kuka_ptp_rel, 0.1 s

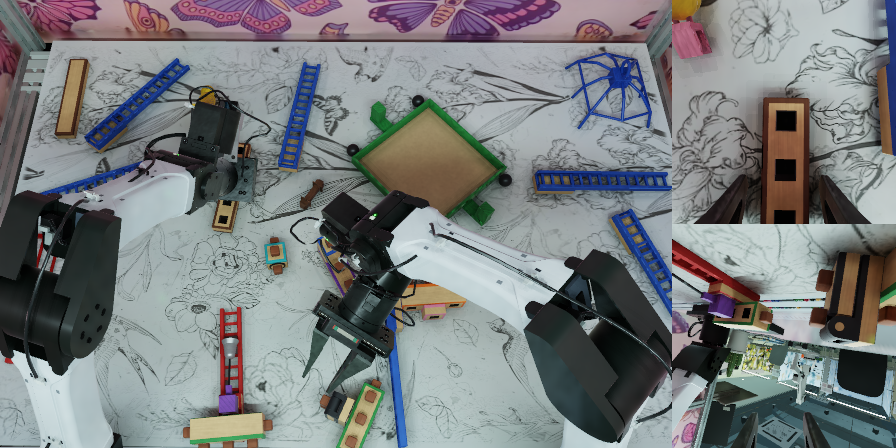R joints 45 111 77 -68 -58 62, 122 22 130, -69 52 -51, -50 -85 -19, 31. L joints -17 119 73 -14 -5 -8, 462 172 16, 49 -6 -87, -14 -99 -1, 54. Camera 3 2 866, 40 0 -92, 0 -100 0

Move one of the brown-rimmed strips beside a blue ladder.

R: GRIP(32.2)
L: PTP_REL {A1 0.01, A2 0.00, A3 -0.04, A4 0.06, A5 0.00, A6 0.01}
L: GRIP(55.3)
